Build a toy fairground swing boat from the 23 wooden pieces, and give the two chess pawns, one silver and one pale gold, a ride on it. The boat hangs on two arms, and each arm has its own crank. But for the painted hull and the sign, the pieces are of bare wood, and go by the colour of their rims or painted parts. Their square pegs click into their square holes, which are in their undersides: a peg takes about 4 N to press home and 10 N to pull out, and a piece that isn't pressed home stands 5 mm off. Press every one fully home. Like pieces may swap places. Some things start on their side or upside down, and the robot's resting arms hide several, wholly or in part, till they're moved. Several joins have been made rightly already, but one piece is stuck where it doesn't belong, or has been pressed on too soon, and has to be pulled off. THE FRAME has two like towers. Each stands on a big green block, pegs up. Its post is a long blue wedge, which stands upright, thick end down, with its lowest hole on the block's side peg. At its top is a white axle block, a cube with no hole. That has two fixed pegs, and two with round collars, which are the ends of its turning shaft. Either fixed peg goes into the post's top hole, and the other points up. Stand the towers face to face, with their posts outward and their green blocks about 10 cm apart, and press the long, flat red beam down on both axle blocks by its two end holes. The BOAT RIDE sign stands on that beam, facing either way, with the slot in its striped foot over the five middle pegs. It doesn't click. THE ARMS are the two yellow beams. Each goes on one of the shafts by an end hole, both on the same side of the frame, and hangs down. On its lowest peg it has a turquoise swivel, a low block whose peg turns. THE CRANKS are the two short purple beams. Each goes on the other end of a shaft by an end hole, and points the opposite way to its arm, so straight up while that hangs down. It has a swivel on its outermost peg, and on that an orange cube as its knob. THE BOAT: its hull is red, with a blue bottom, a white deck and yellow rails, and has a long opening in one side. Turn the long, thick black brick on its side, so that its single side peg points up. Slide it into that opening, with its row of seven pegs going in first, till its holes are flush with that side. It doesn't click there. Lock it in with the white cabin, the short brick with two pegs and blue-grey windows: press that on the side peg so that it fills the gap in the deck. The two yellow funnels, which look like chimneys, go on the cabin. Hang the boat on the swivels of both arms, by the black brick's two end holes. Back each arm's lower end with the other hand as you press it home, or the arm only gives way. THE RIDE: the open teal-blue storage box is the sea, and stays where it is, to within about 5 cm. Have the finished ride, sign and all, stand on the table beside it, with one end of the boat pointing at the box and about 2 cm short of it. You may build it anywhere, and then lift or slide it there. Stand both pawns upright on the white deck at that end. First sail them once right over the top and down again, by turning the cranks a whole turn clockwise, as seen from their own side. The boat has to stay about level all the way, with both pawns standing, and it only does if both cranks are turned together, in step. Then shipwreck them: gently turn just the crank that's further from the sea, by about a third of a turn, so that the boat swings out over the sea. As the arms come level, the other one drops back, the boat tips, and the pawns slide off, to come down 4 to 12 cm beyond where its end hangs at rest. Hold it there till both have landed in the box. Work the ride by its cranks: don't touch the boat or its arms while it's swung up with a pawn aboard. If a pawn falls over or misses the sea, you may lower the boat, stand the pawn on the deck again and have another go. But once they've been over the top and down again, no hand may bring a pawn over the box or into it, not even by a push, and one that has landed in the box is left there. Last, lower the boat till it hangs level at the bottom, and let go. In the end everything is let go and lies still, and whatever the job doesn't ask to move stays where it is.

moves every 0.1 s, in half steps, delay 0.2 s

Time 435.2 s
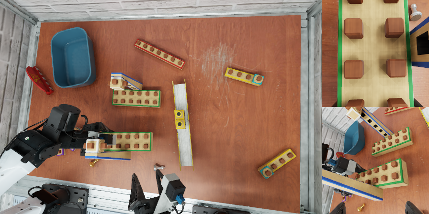C579 R473623219457546578571570498068 L433657236553584490501488401064

R510516495482502537500 L503538520518508503490
R512518495484502533500 L503532518514508503490
R510512495484500533500 L501528512510506503490
R506508496486500529500 L499524510506504502490
R504510496488500525500 L498518506
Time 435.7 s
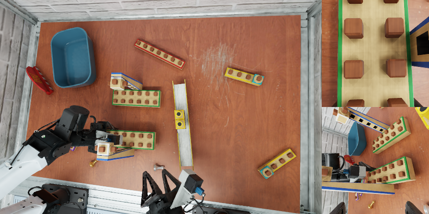C579 R478626219450544575555583488068 L433666238551586495495496400063

R502510494487498521500 L498516504
R502508494489498521500 L498514504
R502504496491498519500 L498510504
R500504496493498516500 L498510502
R500504496493498514500 L496508502
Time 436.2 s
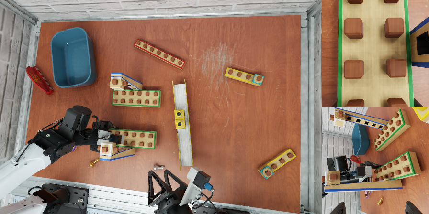C579 R480628219446542573544588482068 L433669238551586495494498400063

R500504498495500512500 L496508500
R500502498497500510500 L496508500
R498500498497498508500 L496508500
R500498500499500508500 L496506500
R500498500498500506500 L496506500
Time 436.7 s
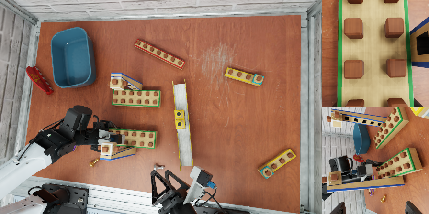C579 R481630219443541572538590479068 L433670239551586496494499400063

R498498498498498506500 L496506500
L496506500
L496506500
L496506498
L496504498
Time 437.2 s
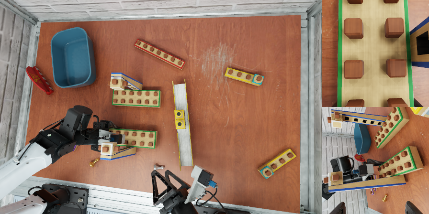C579 R481630219442540571536591478068 L433670239551586496494499400063

L496504500
L496504500
L496504500
L496502500
L496504500
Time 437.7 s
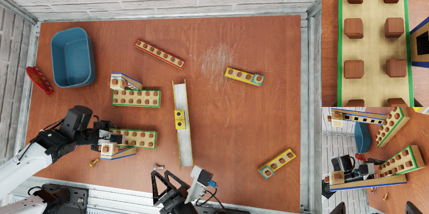C579 R481630218441540570535591478068 L433670239551586496494499400063

L496502500
L496504500
L496504500
L496504500
L496502500
L496502500
L496502500
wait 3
L502504498
L506504496
L506506496500498500490
L508506495
L508504497
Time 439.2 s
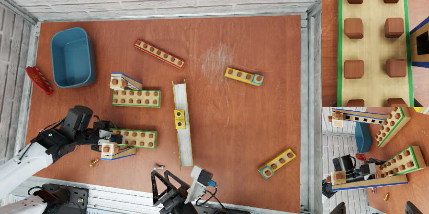C579 R481629218441539571534591478068 L433671239550586496493499400064

L508502499
L508500501
L506502502
L506502500
L504502500
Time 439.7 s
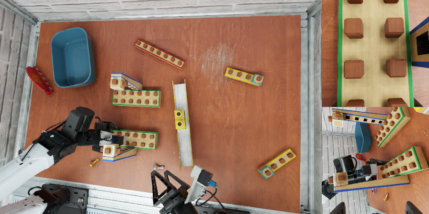C579 R481629218441539571534591478068 L434672238550586496493499400064

L504502500
L504500500
L504500500
L504500500
L504500500
L504500500
L504500500
L504500500
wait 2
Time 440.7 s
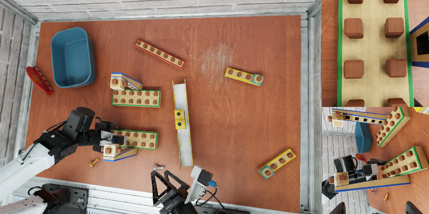C579 R481629218441539571534591478068 L434672238550586496493499400064

hold
hold
hold
hold
hold
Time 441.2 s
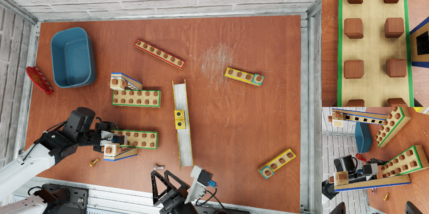C579 R481629218441539571534591478068 L434672238551586496494499400064

L502502498
hold
L502504498
L500504500
L500504502
L500504502
L500504502
L498504500
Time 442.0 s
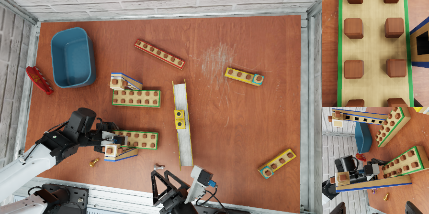C579 R481629218441539571534591478068 L435673238551586496494499400064

L498506500
L498506500
L498504500
L498504500
L498504500
L498504500
L498504500
L498504500
L498504500
L498504500
L498502500500500500531
L500500500500500500531
